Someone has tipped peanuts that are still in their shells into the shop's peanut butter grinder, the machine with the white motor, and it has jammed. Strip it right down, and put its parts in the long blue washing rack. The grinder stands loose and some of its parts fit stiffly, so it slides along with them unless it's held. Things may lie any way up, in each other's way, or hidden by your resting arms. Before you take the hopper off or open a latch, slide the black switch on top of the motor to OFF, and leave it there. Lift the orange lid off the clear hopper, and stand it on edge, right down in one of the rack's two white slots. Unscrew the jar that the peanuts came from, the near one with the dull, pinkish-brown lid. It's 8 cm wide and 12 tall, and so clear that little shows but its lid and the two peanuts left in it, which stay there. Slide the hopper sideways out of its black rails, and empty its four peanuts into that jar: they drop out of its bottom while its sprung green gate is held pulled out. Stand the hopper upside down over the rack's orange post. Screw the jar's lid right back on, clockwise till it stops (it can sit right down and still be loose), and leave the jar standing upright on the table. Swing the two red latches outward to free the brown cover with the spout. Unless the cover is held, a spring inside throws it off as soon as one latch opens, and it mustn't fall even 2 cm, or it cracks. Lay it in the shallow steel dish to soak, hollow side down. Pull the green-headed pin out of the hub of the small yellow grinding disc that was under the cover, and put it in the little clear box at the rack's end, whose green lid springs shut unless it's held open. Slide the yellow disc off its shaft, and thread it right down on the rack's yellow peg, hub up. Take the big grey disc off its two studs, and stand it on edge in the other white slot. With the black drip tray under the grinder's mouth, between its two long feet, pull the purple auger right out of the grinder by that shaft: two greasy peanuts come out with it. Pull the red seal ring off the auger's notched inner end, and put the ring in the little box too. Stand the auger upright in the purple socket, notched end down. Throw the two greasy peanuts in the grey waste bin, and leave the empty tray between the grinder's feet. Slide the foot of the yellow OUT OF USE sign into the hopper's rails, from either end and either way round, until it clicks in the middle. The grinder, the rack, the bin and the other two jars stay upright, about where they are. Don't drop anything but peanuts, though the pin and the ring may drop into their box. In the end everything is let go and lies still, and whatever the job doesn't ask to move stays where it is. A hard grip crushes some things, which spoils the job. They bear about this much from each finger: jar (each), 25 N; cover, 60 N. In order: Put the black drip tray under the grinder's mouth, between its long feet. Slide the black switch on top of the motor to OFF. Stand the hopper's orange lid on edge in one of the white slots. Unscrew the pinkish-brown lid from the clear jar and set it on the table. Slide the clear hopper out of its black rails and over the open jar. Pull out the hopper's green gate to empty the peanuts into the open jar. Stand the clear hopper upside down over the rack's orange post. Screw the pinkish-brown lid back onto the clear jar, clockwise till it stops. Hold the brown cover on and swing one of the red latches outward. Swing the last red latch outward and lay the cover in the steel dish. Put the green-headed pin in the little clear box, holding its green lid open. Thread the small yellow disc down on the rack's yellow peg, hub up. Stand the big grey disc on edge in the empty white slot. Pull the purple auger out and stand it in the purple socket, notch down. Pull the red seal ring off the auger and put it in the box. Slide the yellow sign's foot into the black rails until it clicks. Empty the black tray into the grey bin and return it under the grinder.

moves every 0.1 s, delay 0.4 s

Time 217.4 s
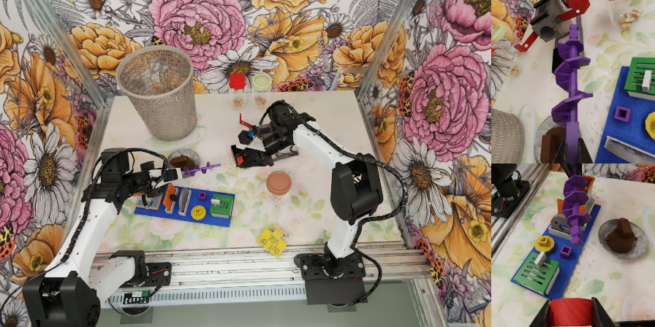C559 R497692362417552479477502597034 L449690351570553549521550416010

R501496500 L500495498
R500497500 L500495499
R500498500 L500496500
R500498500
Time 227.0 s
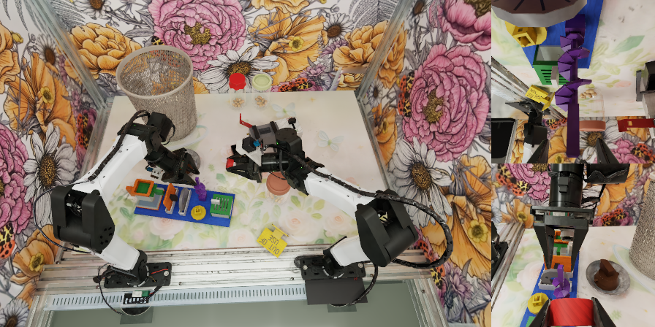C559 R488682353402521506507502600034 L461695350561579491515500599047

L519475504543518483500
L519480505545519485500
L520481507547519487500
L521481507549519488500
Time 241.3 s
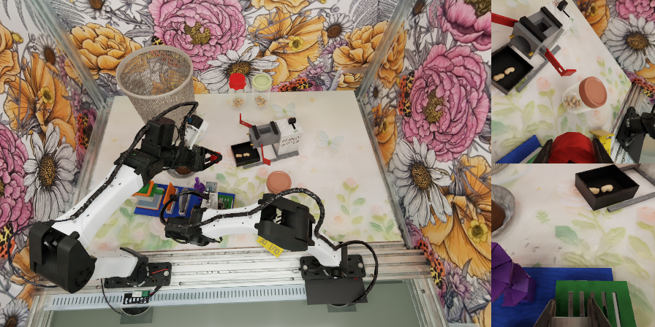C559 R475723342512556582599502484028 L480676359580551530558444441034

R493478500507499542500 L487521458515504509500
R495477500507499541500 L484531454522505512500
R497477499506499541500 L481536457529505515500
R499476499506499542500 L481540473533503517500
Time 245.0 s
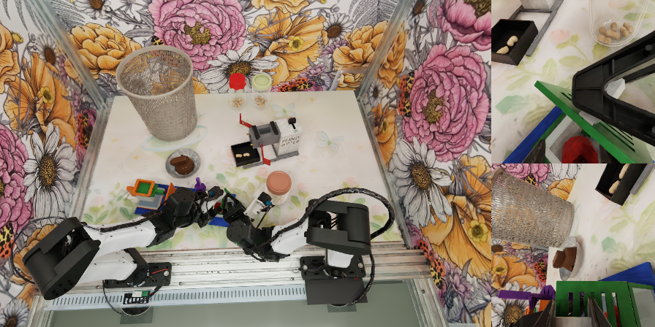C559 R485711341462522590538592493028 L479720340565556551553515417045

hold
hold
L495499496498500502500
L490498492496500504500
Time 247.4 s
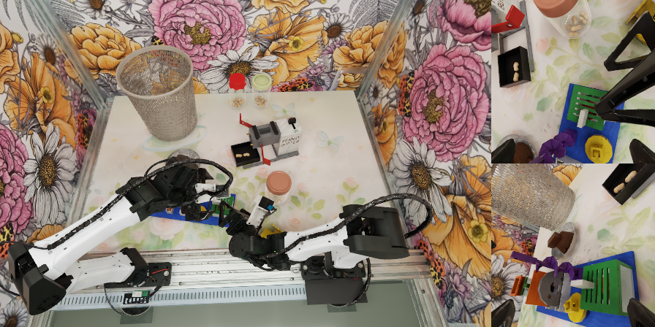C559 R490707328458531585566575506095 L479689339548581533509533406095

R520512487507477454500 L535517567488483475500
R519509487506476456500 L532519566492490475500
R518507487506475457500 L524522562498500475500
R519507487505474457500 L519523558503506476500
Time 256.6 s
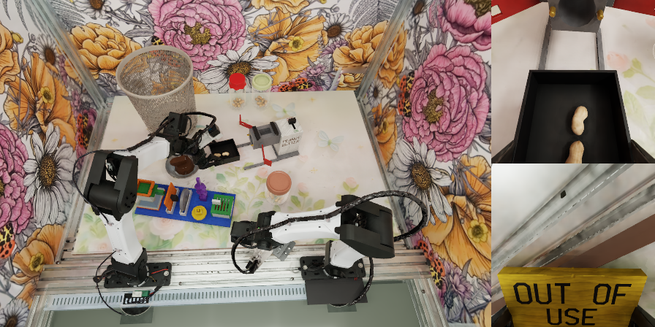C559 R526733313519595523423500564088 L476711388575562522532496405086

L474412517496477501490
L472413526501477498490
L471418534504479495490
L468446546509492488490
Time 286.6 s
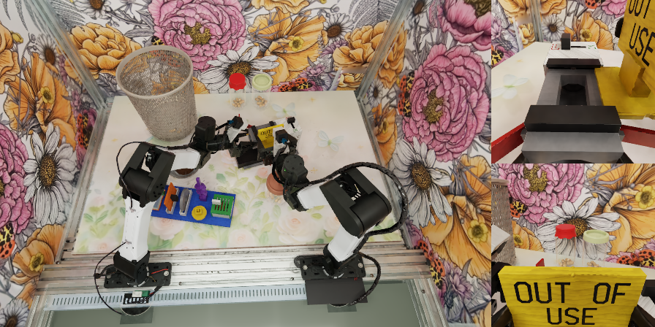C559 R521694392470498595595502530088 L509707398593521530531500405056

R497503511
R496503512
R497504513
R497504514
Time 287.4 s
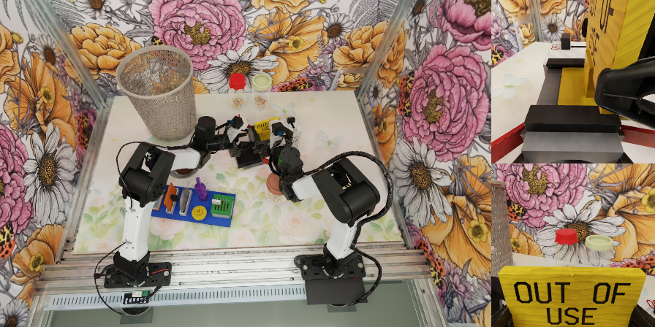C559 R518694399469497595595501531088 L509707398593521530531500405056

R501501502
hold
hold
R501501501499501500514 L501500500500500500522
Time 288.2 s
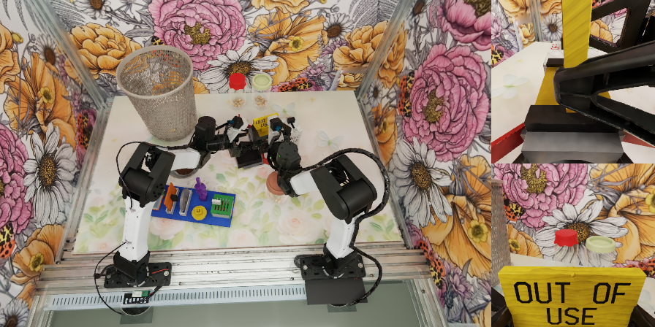C559 R517694402469498595595501531088 L509708397593521529529501404062

L496497509498496499500
L496497509498496499500
L497497508498496499500
R501499492 L497497508499496499500
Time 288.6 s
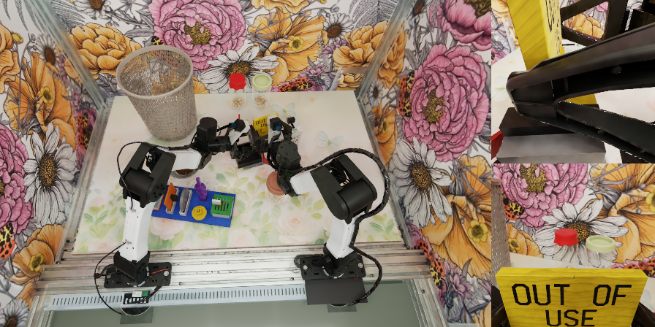C559 R517694403469498595595501531095 L510708396594522526526502404078

R503499485 L497497508500497499500
R506498477 L487493507502495499500
R507494472500501500500 L477489505503493499500
R506486469 L469486501503491500500
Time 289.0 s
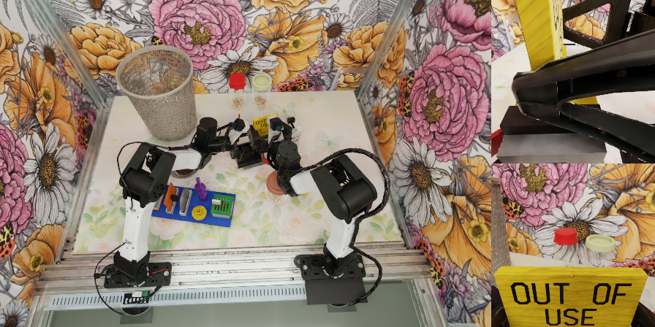C559 R517694403469499595595501531095 L510708395594522526527499404078

R507482468 L464482499504490500500
R507483473 L469481499504492499500
R505487478500499500500 L476485498504494499500
R503497487 L485492500503496499500
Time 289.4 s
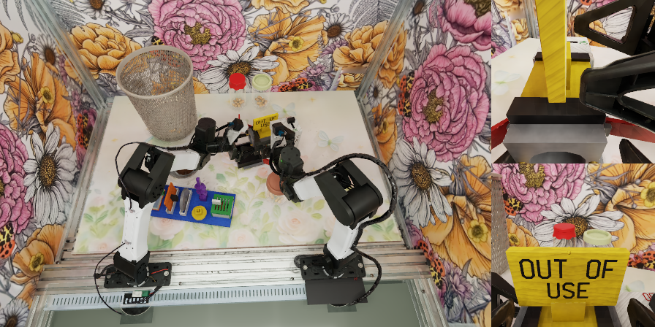C559 R520693396470500595595501530095 L506708395593523529530497405078

R501505492 L491498501503497500500
R499508495 L495499502503498500500
R499507496 L495498502503498500500
R499505496 L495498502503498500500
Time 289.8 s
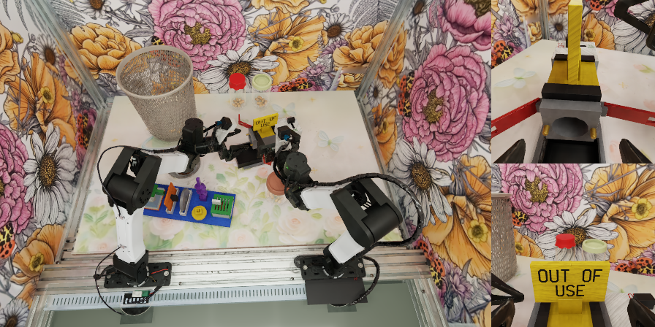C559 R522686389470496595595502530095 L498703393591522534536498407078

R499503496 L496498502503498500500
R499500497 L496498502503498500500
R499498498 L497497502503498500500
R499498500 L499497501
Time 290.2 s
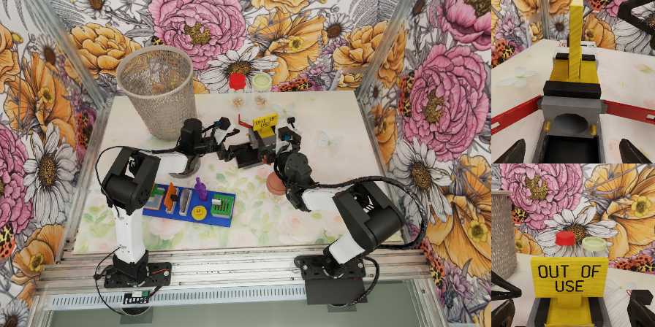C559 R522688388470499595595501530095 L498703393591522535536498407078

L500497501
hold
hold
hold
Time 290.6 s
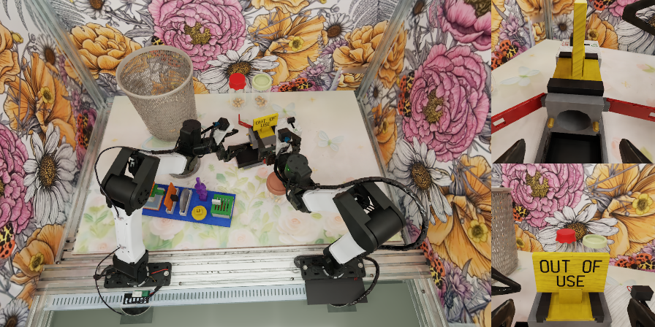C559 R522688388470499595595501530095 L497703394590522537538499407078

hold
hold
hold
hold
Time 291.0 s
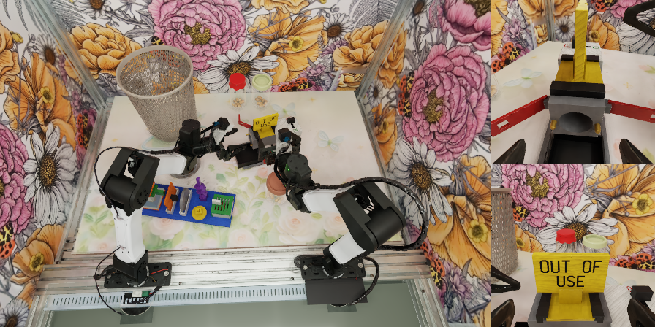C559 R522688388470499595595501530095 L497703394590521537538500408078

hold
hold
hold
hold
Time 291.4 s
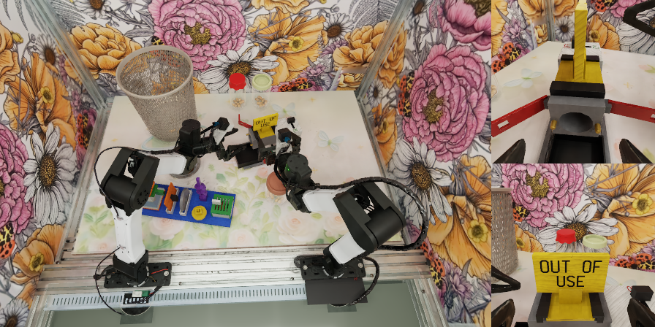C559 R522688388470499595595501530095 L497703394590521537538501408078

hold
hold
hold
hold
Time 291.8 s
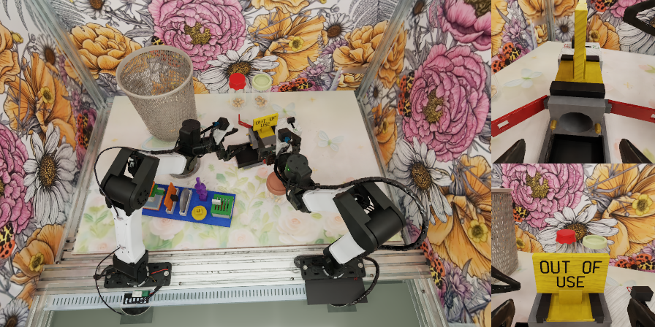C559 R522688388470499595595501530095 L497703394590521537538501408078

done
